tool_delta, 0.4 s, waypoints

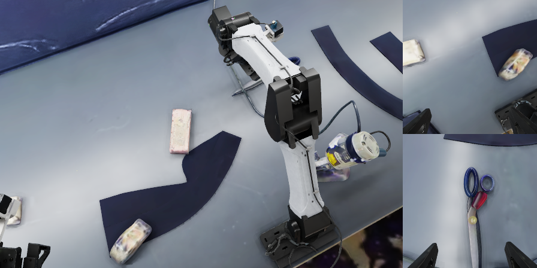R 179 695 531, 58 75 32, 48 -1 -88, 81. L -346 578 2, 3 95 30, 100 -1 -8, 94. Camera 801, 0 92 39, 100 0 0

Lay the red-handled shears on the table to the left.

R508504523487507512499 L500500500500500500501
